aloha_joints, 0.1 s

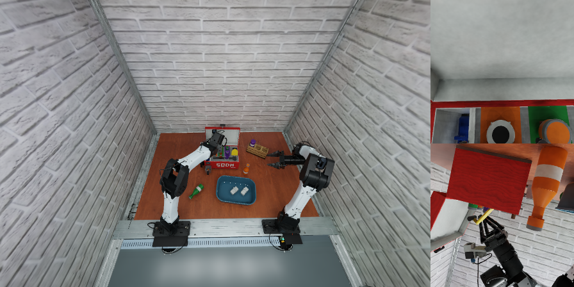R joints -24 117 84 -84 -68 47, 353 -291 148, 23 92 -33, -96 16 -22, 59. L joints -34 114 91 -27 -22 -23, 472 59 148, 70 -3 -71, -5 -100 0, 42. Camera -124 69 906, 63 -1 -77, -2 -100 0
[-0.587, 1.986, 1.591, -0.464, -0.376, -0.401, 0.45, -0.424, 2.040, 1.459, -1.463, -1.194, 0.814, 0.63]

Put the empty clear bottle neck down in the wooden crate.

[-0.575, 2.034, 1.573, -0.395, -0.369, -0.391, 0.44, -0.424, 2.040, 1.459, -1.463, -1.194, 0.814, 0.64]
